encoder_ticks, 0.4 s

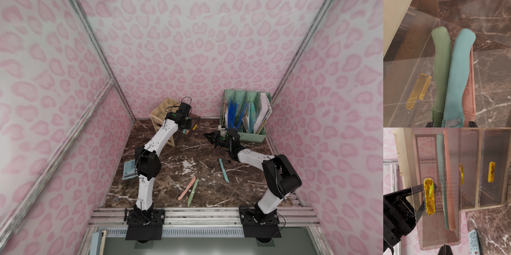R joints 23 99 53 34 -31 84, 416 -36 202, 57 80 -18, -12 -14 -98, 0. L joints -25 122 123 -57 -9 -16, 496 95 206, 55 -10 -83, -13 -99 3, 29. Camera -93 40 898, 63 2 -77, 0 -100 -2
2314,3179,2653,2431,1699,3002,0,1761,3441,3446,1400,1949,1868,29

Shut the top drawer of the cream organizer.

2300,3298,2763,2448,1603,2975,0,1742,3401,3469,1368,1912,1853,38
